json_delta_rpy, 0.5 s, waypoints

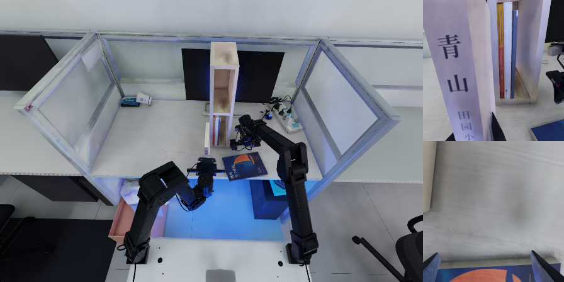R 508 -144 46, 28 5 -96, 19 -98 1, 87. L 382 51 129, 100 -2 -5, -2 -100 1, 19. Camera -124 45 863, 64 -2 -77, 0 -100 2

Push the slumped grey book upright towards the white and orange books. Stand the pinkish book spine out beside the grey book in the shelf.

{"right": {"position": {"x": -4.3, "y": -1.1, "z": -4.0}, "rotation": {"roll": -0.5, "pitch": 3.5, "yaw": 0.5}, "grip": 1.00}, "left": {"position": {"x": 0.8, "y": -5.3, "z": 11.6}, "rotation": {"roll": 0.0, "pitch": -2.8, "yaw": 0.5}, "grip": 0.00}}
